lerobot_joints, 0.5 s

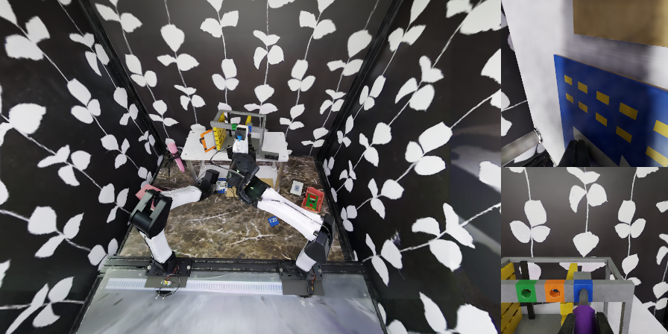R joints 58 94 96 20 65 -20, 356 -41 502, 98 -17 14, -17 -99 -1, 18. L joints -27 104 60 -1 -21 71, 440 155 78, 74 3 -68, -68 -1 -74, 0. Camera -125 -57 908, 64 0 -77, 2 -100 2
{"right_j1.pos": 57.5, "right_j2.pos": 93.5, "right_j3.pos": 95.7, "right_j4.pos": 19.8, "right_j5.pos": 65.0, "right_j6.pos": -19.8, "right_grip.pos": 19, "left_j1.pos": -27.0, "left_j2.pos": 104.4, "left_j3.pos": 59.7, "left_j4.pos": -1.1, "left_j5.pos": -21.2, "left_j6.pos": 71.2, "left_grip.pos": 0}

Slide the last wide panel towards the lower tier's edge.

{"right_j1.pos": 57.5, "right_j2.pos": 93.5, "right_j3.pos": 95.7, "right_j4.pos": 19.8, "right_j5.pos": 65.0, "right_j6.pos": -19.8, "right_grip.pos": 0, "left_j1.pos": -27.3, "left_j2.pos": 101.8, "left_j3.pos": 63.8, "left_j4.pos": -8.4, "left_j5.pos": -20.8, "left_j6.pos": 70.5, "left_grip.pos": 0}
